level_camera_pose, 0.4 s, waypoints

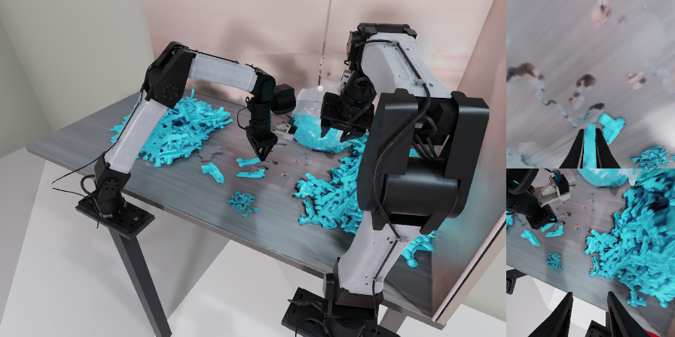R 178 359 581, -12 91 40, 97 20 -16, 42. L 27 560 779, 3 100 0, 38 -1 -92, 14. Camera 602, 0 62 79, 100 0 0
R545590395488591540597520484042 L507640445503600500538499408014

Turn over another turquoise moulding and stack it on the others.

R539592404465587535585545473043 L508627443532595506530496405009
